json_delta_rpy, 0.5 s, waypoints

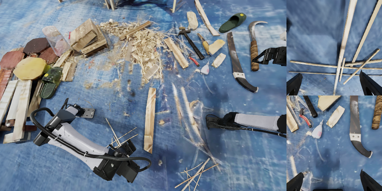R 273 -538 303, 45 1 -89, -2 -100 -2, 92. L -205 124 75, -1 3 -100, -68 73 3, 92. Camera -82 -2 722, 32 7 -94, 8 -100 -4

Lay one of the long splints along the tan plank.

{"left": {"position": {"x": -31.1, "y": 6.7, "z": -7.9}, "rotation": {"roll": -1.0, "pitch": -0.6, "yaw": -5.2}}}
